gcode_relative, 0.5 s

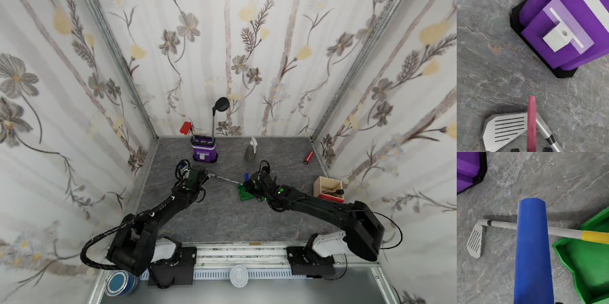R 289 -34 139, 60 40 -69, -19 -77 -61, 24. L 356 213 134, 79 1 -61, 40 -76 51, 14. Camera -112 73 897, 63 -2 -78, -1 -100 1

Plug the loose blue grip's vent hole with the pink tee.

T1 G91 G1 X45.5 Y8.4 Z30.2 A7.5 B-2.1 C-0.9 S0.0
T2 G91 G1 X1.2 Y-42.8 Z21.4 A-3.5 B-5.2 C-7.2 S0.0
